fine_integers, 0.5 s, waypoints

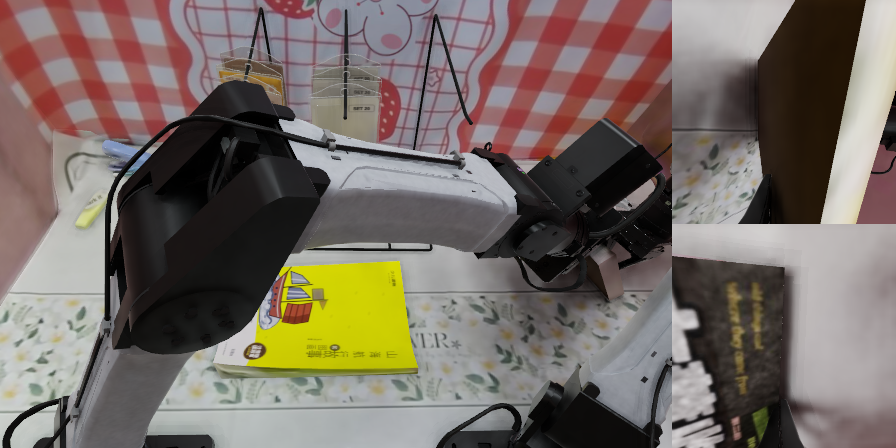R 261 -413 13, -21 40 -89, 36 -82 -45, 0. L 231 -310 132, 38 -66 -65, 29 -58 76, 25. Camera -81 0 551, 62 -2 -78, -2 -100 1
26064,-41256,1304,-26235,-5673,1690,0,23092,-31029,13207,22221,5543,2903,2472

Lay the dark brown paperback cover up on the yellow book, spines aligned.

26458,-40793,1190,-25995,-5778,1612,0,21012,-28335,15597,22358,5783,2607,0
